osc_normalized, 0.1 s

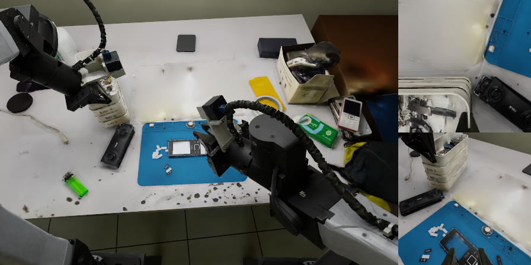R 272 2 146, 63 68 -38, 73 -68 -1, 22. L 376 242 116, 22 -38 -90, -91 -41 -5, 2. Camera 52 -3 549, 48 2 -88, 2 -100 -1

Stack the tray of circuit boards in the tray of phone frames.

[0.000, 0.000, 0.000, 0.000, 0.000, 0.000, 0.53, -0.002, 0.000, -0.002, -0.012, -0.004, 0.000, 1.00]
